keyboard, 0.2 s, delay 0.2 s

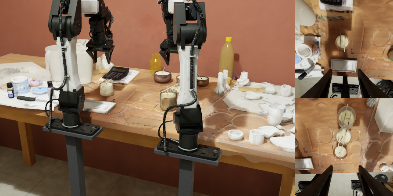R 114 398 1326, 10 97 20, 92 -1 -40, 60. L -195 421 1436, 6 98 20, 96 0 -28, 59. Camera 602, 0 38 92, 100 0 0

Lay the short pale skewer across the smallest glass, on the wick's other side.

R> x1 L> f1
